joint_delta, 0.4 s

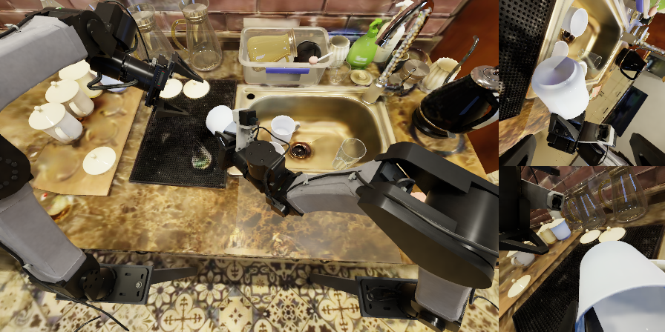R joints 55 125 62 57 12 27, 357 97 283, 74 67 -13, 56 -70 -44, 8. L joints -7 117 105 -63 54 -41, 417 166 356, 4 -81 -58, 43 -51 74, 92. Camera 56 0 734, 43 3 -90, 4 -100 -2

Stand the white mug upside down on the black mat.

R504495505573505501492 L498507495497498495500
